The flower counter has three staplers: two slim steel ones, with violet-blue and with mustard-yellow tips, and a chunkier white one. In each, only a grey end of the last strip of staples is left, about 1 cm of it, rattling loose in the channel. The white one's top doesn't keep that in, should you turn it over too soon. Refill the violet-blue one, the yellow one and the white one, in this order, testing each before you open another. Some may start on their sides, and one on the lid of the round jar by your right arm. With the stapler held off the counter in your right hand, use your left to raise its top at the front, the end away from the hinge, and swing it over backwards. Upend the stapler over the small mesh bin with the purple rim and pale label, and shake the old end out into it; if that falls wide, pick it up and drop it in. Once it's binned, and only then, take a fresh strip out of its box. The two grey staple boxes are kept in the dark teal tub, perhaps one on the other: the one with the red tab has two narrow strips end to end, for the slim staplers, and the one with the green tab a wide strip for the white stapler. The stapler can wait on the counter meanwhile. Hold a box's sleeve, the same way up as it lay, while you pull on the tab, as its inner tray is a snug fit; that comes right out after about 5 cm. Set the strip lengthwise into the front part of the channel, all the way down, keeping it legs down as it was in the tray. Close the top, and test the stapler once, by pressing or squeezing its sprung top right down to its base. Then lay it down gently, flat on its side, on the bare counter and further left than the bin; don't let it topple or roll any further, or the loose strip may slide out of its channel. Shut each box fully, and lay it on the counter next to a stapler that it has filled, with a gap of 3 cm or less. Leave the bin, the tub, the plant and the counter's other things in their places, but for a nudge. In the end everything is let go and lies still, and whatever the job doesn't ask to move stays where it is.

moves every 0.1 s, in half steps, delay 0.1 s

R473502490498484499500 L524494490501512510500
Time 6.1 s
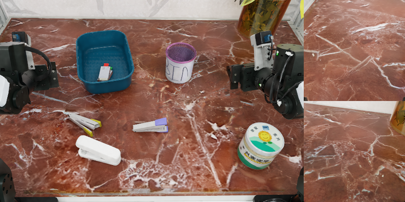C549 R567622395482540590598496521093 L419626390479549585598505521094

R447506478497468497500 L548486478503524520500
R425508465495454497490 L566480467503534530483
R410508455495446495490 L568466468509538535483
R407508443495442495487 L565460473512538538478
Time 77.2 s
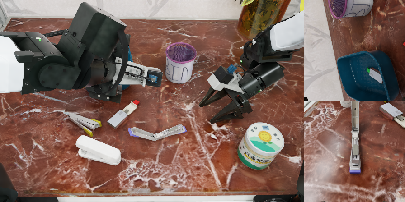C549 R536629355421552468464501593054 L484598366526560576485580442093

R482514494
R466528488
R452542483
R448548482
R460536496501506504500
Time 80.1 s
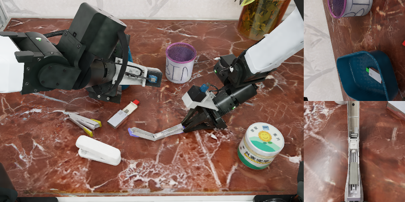C549 R522640351421552469464502593017 L484598366526560576485580442093

R502482500
R502460500
R522438505485504500490
R538418513473506501490
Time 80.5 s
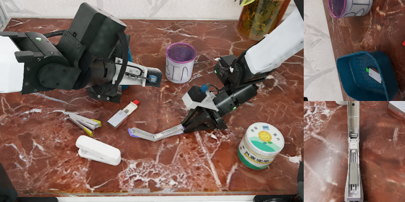C549 R522640350421552467464504593017 L484598366526560576485580442093

R540400529465508501490
R539390531457510502490
R525414508462506503490
R513420501454506505490
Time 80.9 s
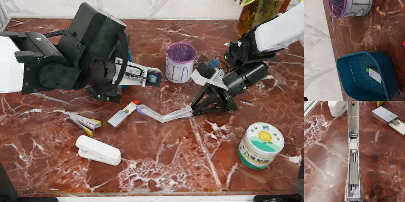C549 R528627358420549465469516594017 L484598366526560576485580442093

R505416505448508505490
R493420520450512506490 L514510474500494500500
R486426520452514508490 L527518450500486500500
R486440512454514505490 L535526433500482502500
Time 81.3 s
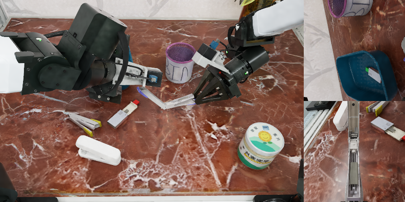C549 R527621361420542458470533590017 L486598363526560576486580442093

R487450507462512503490 L520526450500480502500
R485464506468512504490 L506524466501476504500
R483472504472510505490 L502516475503476503500
R481480505474510504490 L506512474505478503500
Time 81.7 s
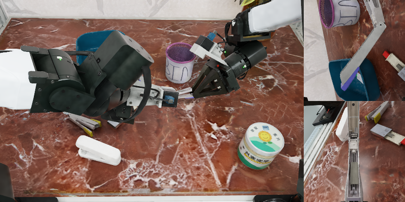C549 R526619362418536456474546585017 L490603354521561576489579440093

R479482505476508504490 L510506475504482501500
R481478505481508505490 L508496483506482500500
R483476506485508506490 L508490490508484498500
R485476508487506505490 L508490492508488498500
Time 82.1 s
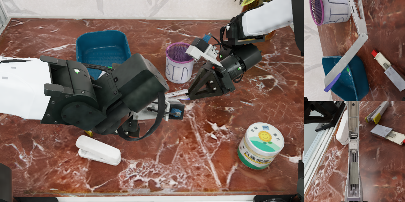C549 R524620362417533454476552582017 L492606349517562577491578439093

R485478508487506505490 L508492492506490500500
R485478508487506505490 L510492491506490500500
R487478505487506505490 L512492491507490502500
R489476507489506505490 L509490494507492502500
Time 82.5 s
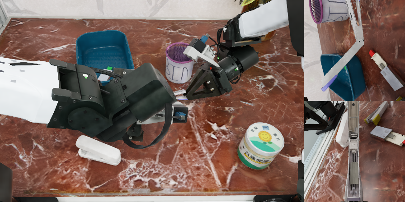C549 R522621362417531454476555580017 L493606347514562578494579439093

R491474506491506504490 L506488499507494502500
R493472506493506504490 L503486503506496500500
R493472506495504503490 L505486503506496500500
R493472506495504505490 L507486502507498502500
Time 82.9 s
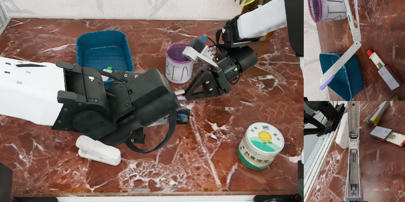C549 R522621362417530454477557579017 L493607346513562578495579439093

R493472506497504505490 L505486503507498502500
R495476505497504505490 L505488503507498502500
R498482500 L502494501
R498486500
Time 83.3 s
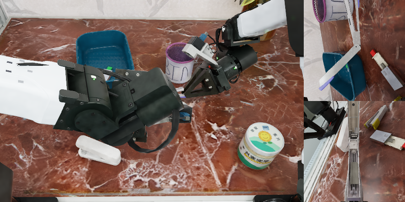C549 R521620363415528455477558578017 L493605347512560579495580441093

R500490500
R500492502
R500494502
R500494502
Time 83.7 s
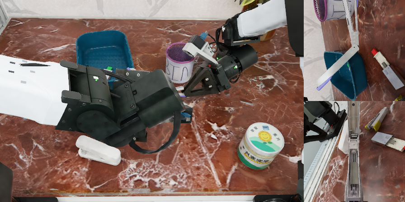C549 R521619363415527455478559578017 L493605347511559580495581441093

R500494502
R500496500
hold
hold
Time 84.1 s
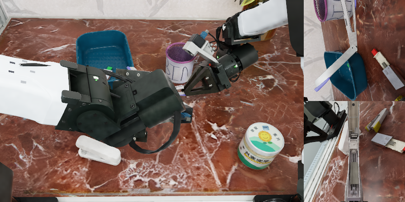C549 R521618363415528455477558578017 L493605347511559580495581441093

hold
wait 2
L479520507
L460542512502498500500
L440562515502498501500
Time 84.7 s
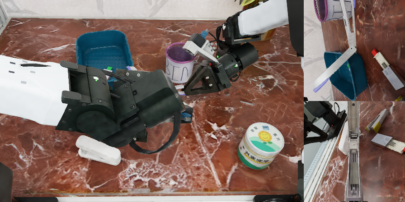C549 R521618363415528455477558578017 L493606347511559580495581442093

L450548513
L483526539
L514512564502502493500
L517510560502502493500
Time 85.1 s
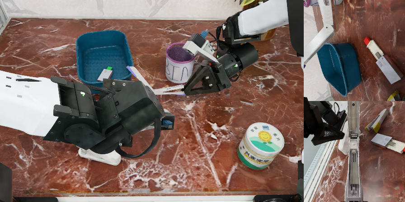C549 R521618363415528455477557579017 L485613352507558581496582442093

L537500548500506498500
L560476543500510498500
L557470537501508496500
L565476535501506496500
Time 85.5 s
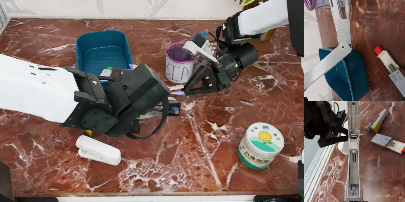C549 R521618363415528455477557579017 L490613358507558581495582443093

L567492529
L557500523
L557510513
L549516504
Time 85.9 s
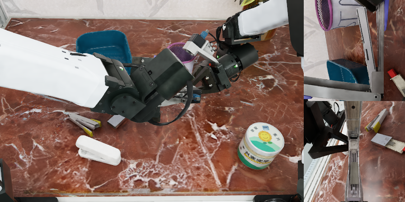C549 R521618363415528455477557579017 L501610364508557582496582443093

L552522501
L541520500
L531514500498500499494
L525510502500500498494
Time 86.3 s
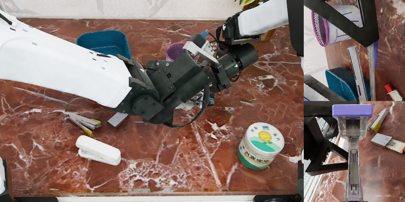C549 R521618363415528455477557579017 L508613364509558581494582443092

L521508503500500498488
L519510501500500500488
L517510502500500500488
L519508501500500500488
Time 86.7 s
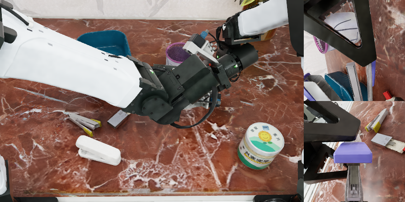C549 R521618363415528455477557579017 L511614364509558581495582442076

L517508502500500500488
L513508501500498500488
L506506500500498500488
L500506500500498500488
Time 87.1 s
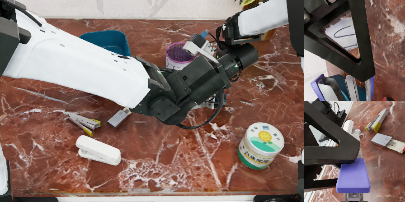C549 R521618363415528455477557579017 L514615365510558581496582442056

L498506500499500502492
L498506500
L498506500
L498504500
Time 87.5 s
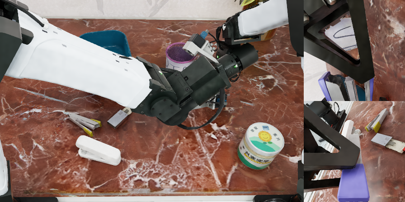C549 R521618363415528455477557579017 L514615365509558581496582442048

L498502500500500500494
L500500500500500500494
L500500500500500500488
L500500500500500500488
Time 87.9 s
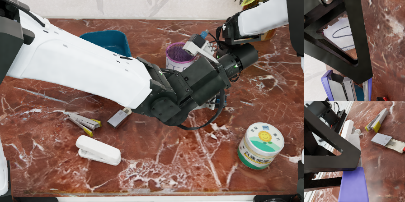C549 R521618363415528455477557579017 L514616364509558581495581442041

L500502500500500500488
L500502500500500500488
L500502500500500500488
L502498501500500498488
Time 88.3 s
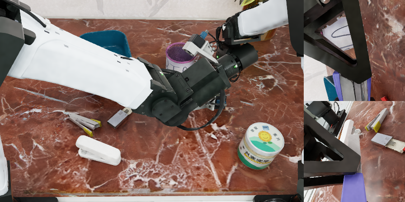C549 R521618363415528455477557579017 L514616364509558581495581442026

L502498501500502500494
L502498501500502500494
L502498500500502500494
L502498500500502500504
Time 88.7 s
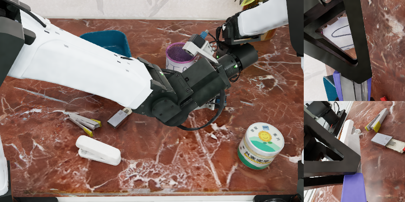C549 R521618363415528455477557579017 L514616364508558581496581442025

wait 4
R500500502500500500522
R500500502500500500522
R500500502500500500519
hold
hold
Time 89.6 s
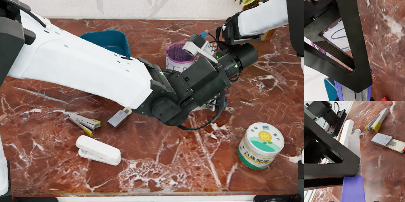C549 R521618363415528455477558579038 L515616364509558581493581442025

hold
R515494511
R531490517
R542488520
R552494520
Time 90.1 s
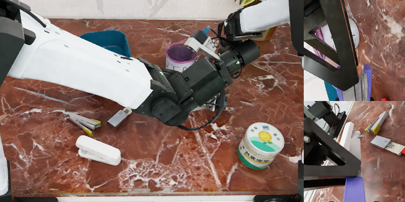C549 R523615365414528456477556580038 L515616364509558581493581442025

R541502506487504497500 L468498506492494494500
R528502497479512499500 L440498509485492489500
R520500489473518499500 L419498512480490486500
R504496483471524501500 L409490515478488485500
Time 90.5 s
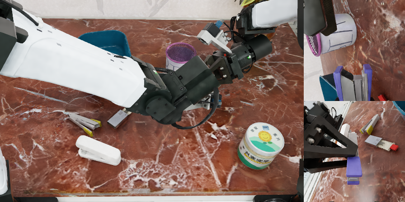C549 R529615368412526460482559579038 L508616366508562578499578438025

R490486486476530502500 L412490510476490485500
R481478490483532504500 L415496505474492488500
R469478493487534505500 L414502501473494490500
R459482492485534506500 L412504502473496490500
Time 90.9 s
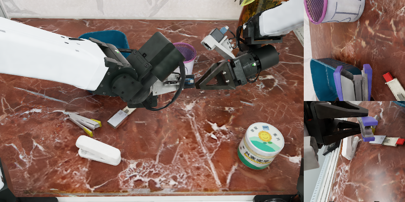C549 R529613364408522468492569572038 L495614369508567573510573432025

R451488487485532508500 L415506499473498492500
R443484494488534509500 L415504497473498492500
R438480501488536511500 L419504496473500492500
R434478500488538511500 L419506496473502492500
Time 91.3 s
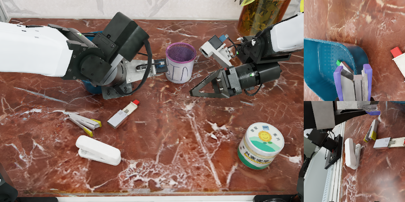C549 R523613358404521481504577564038 L479612372508575566522563426025

R425468488486540512500 L418510494473502492500
R417456480486544512500 L419512491471504491500
R414446476488550511500 L423512490471506491500
R414438476489556513500 L423514490471506491500
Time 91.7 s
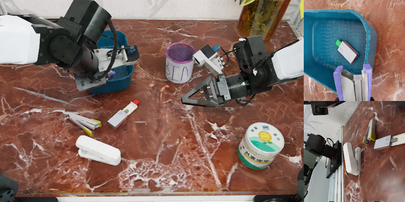C549 R518615354403521486509582556038 L466612374508580559530555422025

R417430480488560517500 L428514491470506489500
R425424488489562521500 L432512492472506486500
R447424511498554523500 L435512496473506482500
R472428536506544523500 L438514501472506480500
